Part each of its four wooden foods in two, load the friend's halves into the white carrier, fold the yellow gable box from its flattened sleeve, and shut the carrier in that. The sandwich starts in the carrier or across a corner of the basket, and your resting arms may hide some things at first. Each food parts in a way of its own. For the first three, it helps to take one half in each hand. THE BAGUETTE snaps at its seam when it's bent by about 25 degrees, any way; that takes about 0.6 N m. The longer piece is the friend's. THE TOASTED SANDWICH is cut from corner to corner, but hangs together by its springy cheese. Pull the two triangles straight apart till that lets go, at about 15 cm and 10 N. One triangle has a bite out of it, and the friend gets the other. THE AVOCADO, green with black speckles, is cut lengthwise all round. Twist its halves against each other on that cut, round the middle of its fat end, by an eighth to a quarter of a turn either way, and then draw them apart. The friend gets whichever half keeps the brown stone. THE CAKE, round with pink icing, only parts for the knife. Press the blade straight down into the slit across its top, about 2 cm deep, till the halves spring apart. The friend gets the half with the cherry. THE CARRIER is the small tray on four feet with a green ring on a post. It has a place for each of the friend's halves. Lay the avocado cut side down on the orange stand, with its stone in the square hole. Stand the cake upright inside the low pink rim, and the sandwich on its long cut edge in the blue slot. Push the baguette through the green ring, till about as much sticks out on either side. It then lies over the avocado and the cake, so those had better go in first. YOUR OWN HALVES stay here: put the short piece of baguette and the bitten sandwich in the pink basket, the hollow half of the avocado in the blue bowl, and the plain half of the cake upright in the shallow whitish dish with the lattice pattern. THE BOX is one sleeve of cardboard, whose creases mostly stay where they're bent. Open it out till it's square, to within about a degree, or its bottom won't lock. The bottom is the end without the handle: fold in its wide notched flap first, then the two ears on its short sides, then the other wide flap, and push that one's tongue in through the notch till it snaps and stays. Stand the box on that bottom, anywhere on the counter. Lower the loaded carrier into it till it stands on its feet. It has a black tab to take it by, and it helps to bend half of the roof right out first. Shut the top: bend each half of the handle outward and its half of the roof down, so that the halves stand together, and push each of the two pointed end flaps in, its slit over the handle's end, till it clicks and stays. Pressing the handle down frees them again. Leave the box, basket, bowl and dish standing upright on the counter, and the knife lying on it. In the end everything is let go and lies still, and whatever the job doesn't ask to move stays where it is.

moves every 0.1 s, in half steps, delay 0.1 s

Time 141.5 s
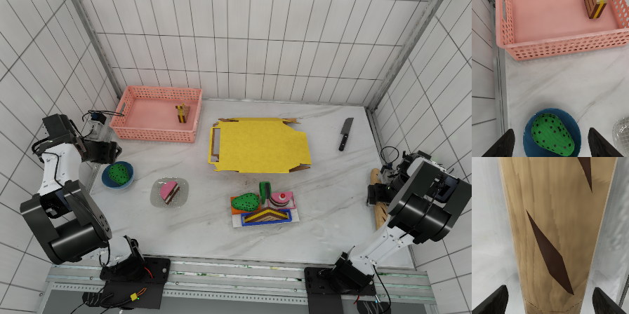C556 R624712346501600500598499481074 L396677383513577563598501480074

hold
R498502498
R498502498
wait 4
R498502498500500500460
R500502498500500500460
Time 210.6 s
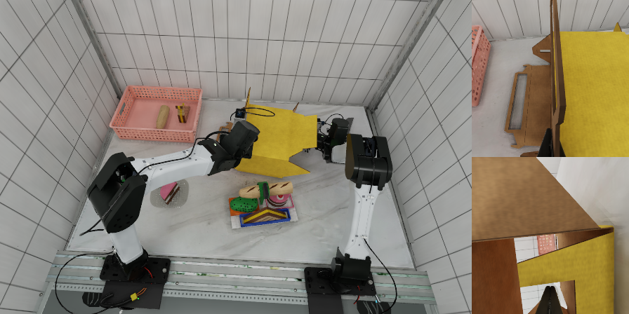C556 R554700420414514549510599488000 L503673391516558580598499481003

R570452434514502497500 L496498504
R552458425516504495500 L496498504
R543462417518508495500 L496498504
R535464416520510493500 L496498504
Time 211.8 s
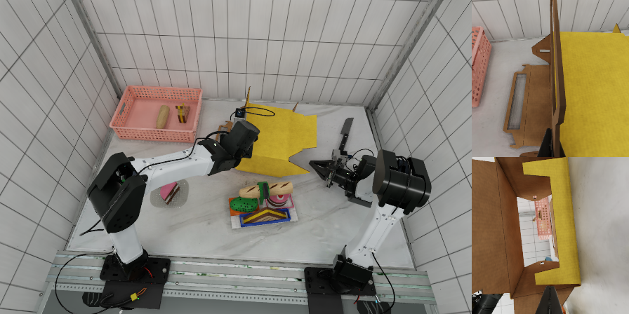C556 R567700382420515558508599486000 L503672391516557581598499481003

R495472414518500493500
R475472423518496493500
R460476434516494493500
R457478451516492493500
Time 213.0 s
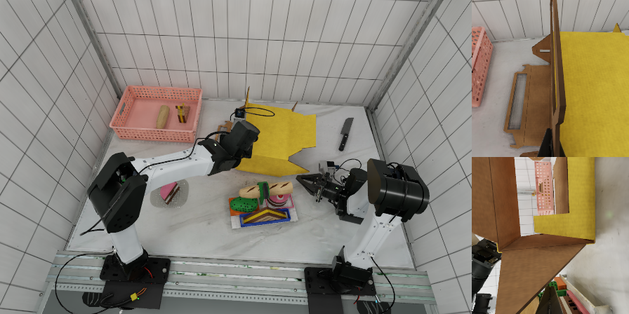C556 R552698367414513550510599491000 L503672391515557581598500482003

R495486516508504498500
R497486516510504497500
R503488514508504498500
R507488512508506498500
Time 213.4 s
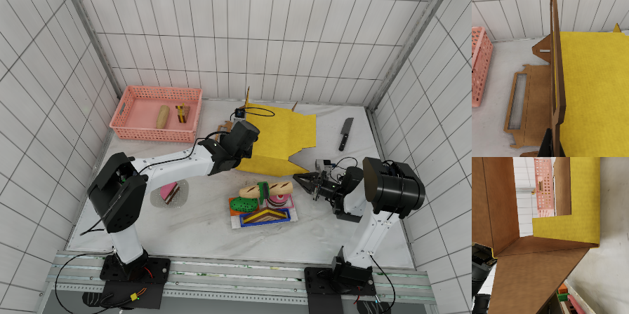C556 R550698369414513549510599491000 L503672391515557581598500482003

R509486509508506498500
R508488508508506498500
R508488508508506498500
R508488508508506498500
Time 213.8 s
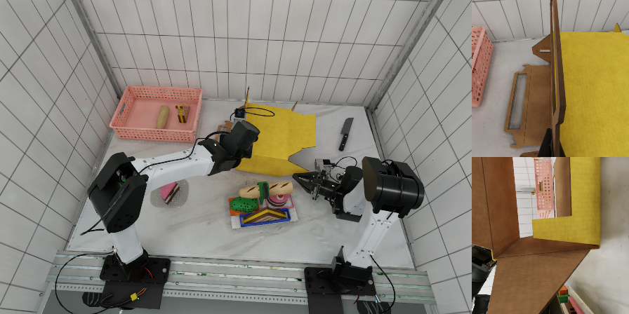C556 R550698369414513549510599491000 L503673392515557581598500482003

R508488508508506498500
R508488506508506498500
R508488506508506496500
R508488506508506496500
R508488506508504498500
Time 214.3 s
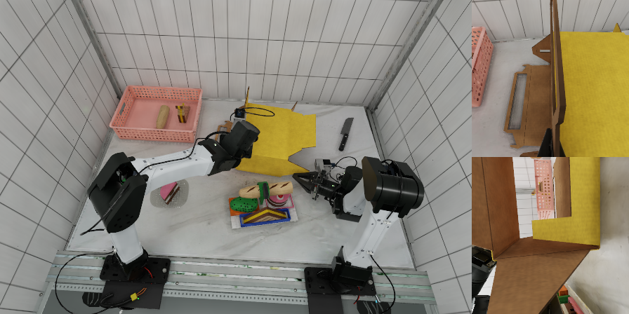C556 R550698369414513549510599491000 L503673392515557581598500482003

R508486506510504497500
R508486506510504497500
R508486506510504497500
R508486506510504497500
R508486506510504497500
R508488504508504498500
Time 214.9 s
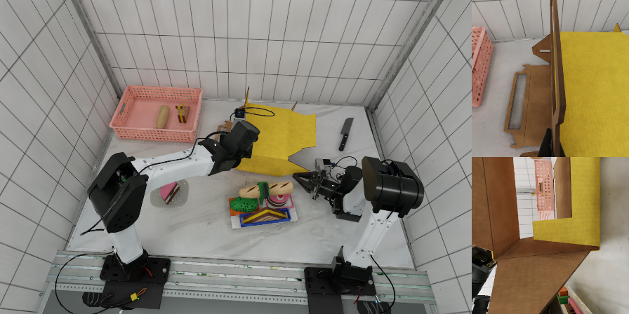C556 R550698369414513549510599492000 L503673392515557581598500482003

R506490502506504498500
R504494500
R504494500
R504494500
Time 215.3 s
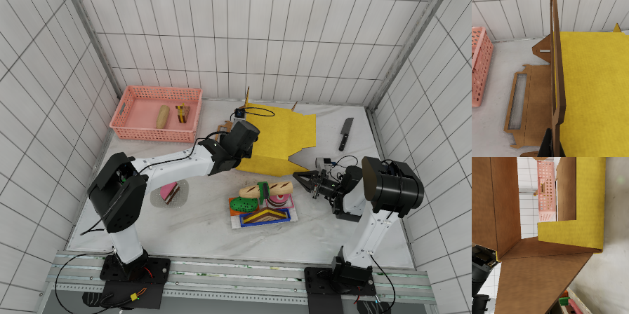C556 R550697370414512550511599494000 L503673392515557581598500482003

R502496498
R502496498
R502496498
R504496498
R504496498
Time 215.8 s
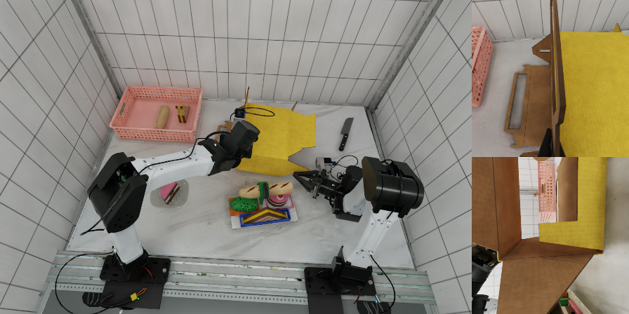C556 R550697370414512550511599495000 L503673392515557581598500482003

R515498509498498500500
R525498519496494502500
R527498540496494502500
R517498551494496502500
R497504552494496502500
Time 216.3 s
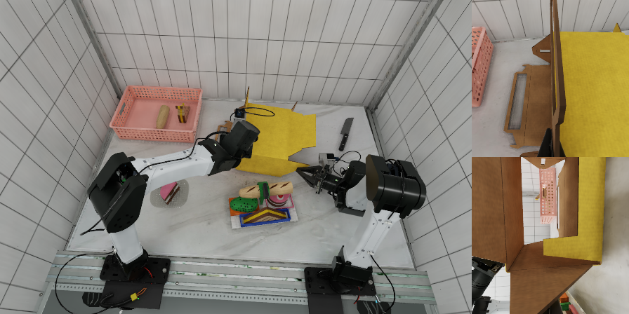C556 R553696375414512550511599496000 L503673392515557581598500482003

R485508551494498502500
R469508548494500502500
R459504545
R452500537
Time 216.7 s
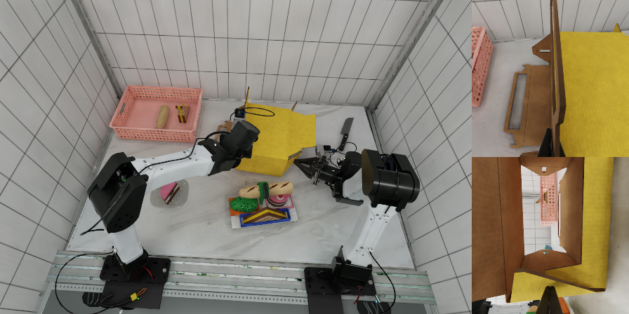C556 R551696383413512548511599496000 L503672392515557581598500482003

R448498529
R461498518 L504500498
R477500511 L506500496
R513496487 L508498496
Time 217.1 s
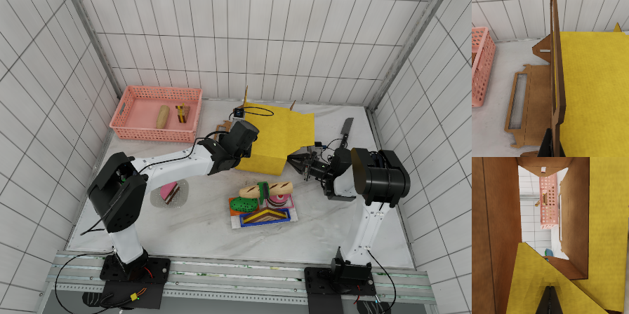C556 R544696387414512550511599494000 L502673392513557581599501483003

R540492466500498500500 L508500496
R553490449498496500500 L508500496
R569478448502494498500 L508500496
R571468456504494498500 L508498496
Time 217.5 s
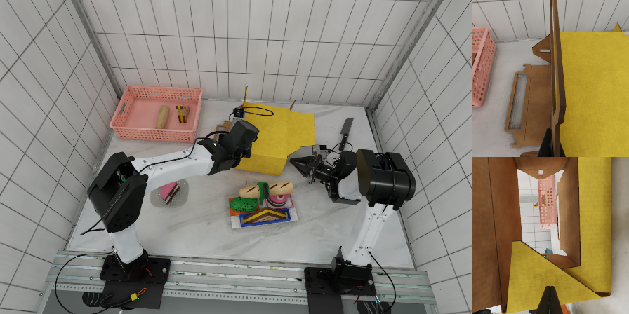C556 R550696383415513551510599492000 L502673392513557581599501483003

R558472462504492498500 L508500496
R557474479498494494500 L506500498
R554474495493496490500 L506500498
R554470503493498488500 L504498498
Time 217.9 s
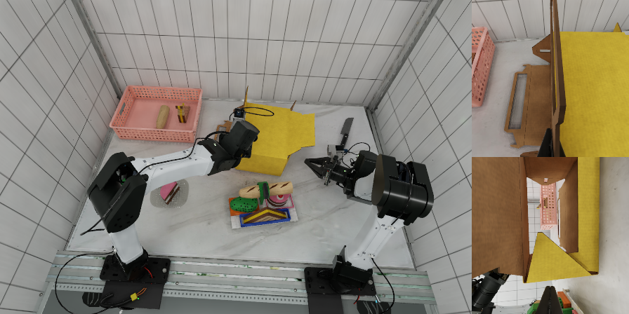C556 R562692381416514552514599494000 L502673392514557581599500483003

R536480494492498492500 L504498498
R523494485484498495500 L504500498
R517500485482500497500 L504500498
R522492495486502495500 L504500498
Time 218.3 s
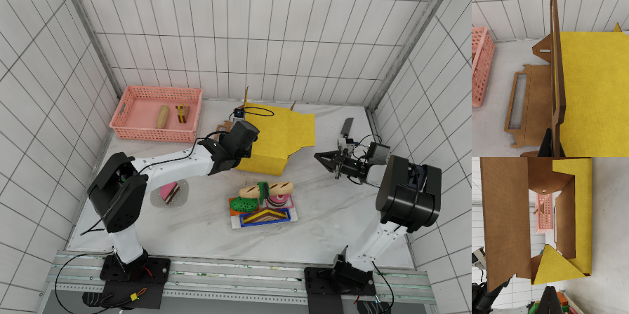C556 R569688384418521553520598492000 L502673392514557581599500483003

R524490499490502495500 L504498498
R520492497492502494500 L504500498
R518494497492502496500 L504498498
R516496495490502497500 L504498498
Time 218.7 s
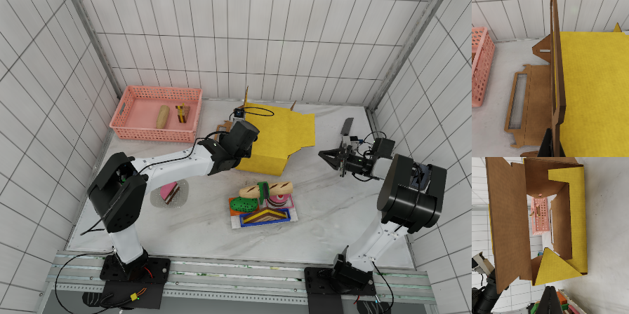C556 R573687385419525553523597489000 L502673392514557581599500483003

R518496499490502497500 L504498498
R518494501492502496500 L504500498
R512498497492502498500 L504500498
R506504492492502502500 L504498498
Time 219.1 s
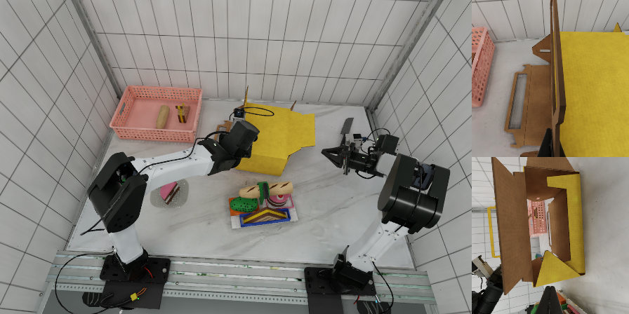C556 R575686386421529554526596487000 L502673392514557581599500483003

R501506490492500502500 L504498498
R502504492494500504500 L504500498
R502504492494500504500 L504500498
R502504494494500504500
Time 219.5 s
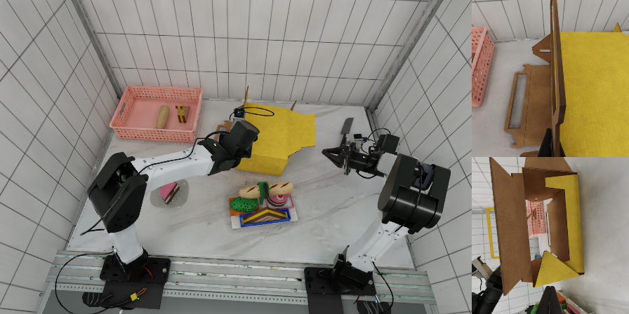C556 R575686386421530554526595486000 L503673392514557581599500483003

R502504494494500504500
R502504494494500504500
R502504494494500504500
R502504494494500504500
R502502494
R502498496
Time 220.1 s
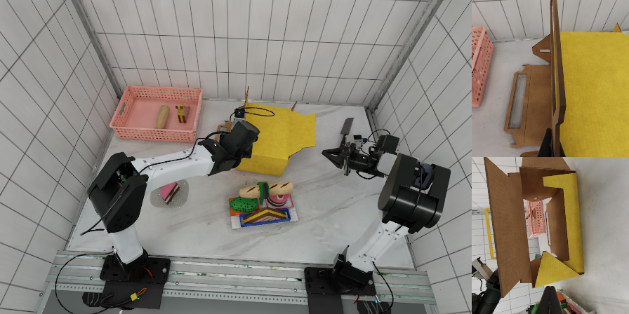C556 R576687386421530553525595484000 L503673392514557581598500482003

R500496498
R500494500
R500494500
R500494500
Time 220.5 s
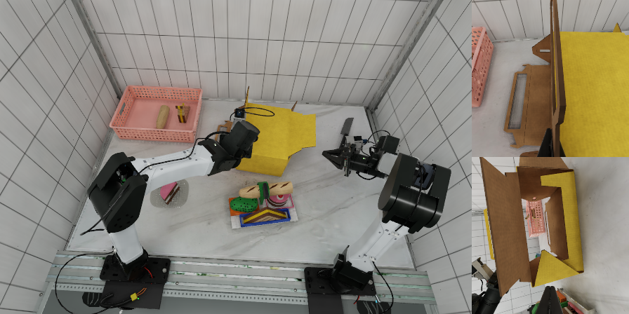C556 R576687385421530553525595483000 L503673392514557581598500482003

R500494502
R500494502
R500494502
R500496500
R500494502
R500496500
R500496500
hold
R500496500
R502498530504498504500
R506500560506496508500
R505502576509496509500
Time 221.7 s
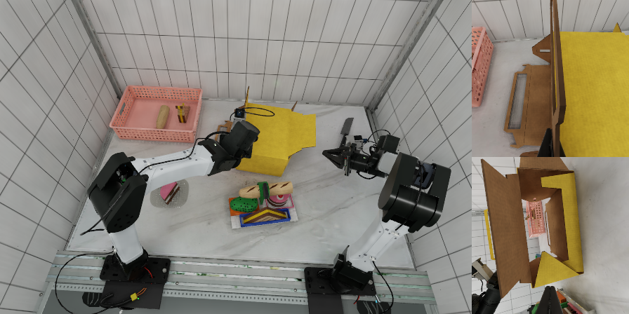C556 R577687387421530553525595483000 L503673392514557581598500482003

R503502582509496509500
R497498584511494509500
R499494578511494509500
R501496580509496509500
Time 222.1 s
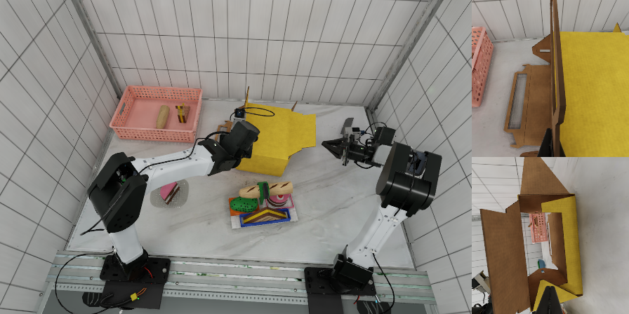C556 R579690400419526553522597486000 L503673392514557581598500482003

R501496580507496510500
R500498574507496510500
R499500578507494510500
R499500578507494510500
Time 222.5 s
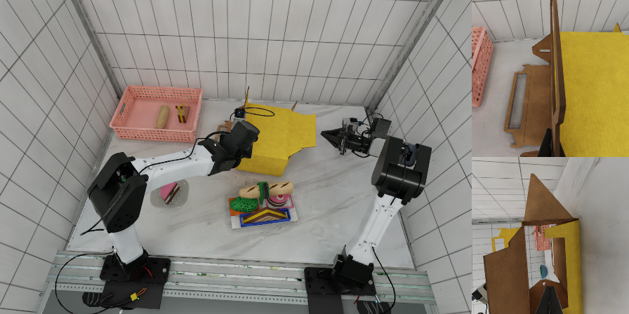C556 R581691413418521553518598489000 L503673392515557581598500482003

R498500574507496510500
R497502576504496508500
R495502574502498508500
R495502574504498506500
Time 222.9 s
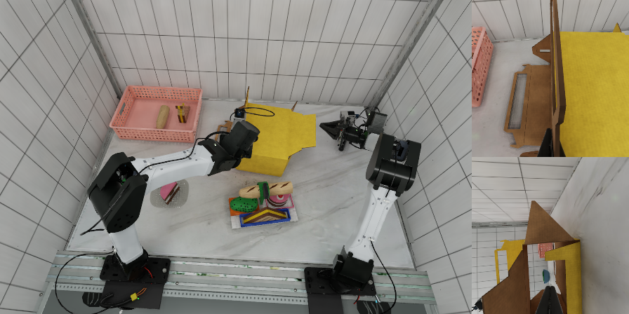C556 R582693425417517553515599492000 L503673392515557581598500482003

R491500549
R480500537
R474500532500496504500
R470498534
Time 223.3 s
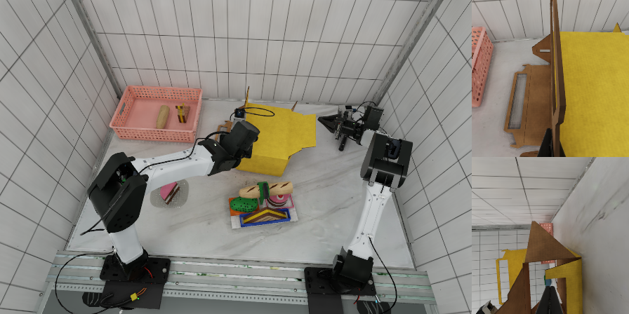C556 R582694433416515553513599493000 L503673392515557581598500482003

R470502530
R473502524502498502500
R477502521
R481502523504500502500
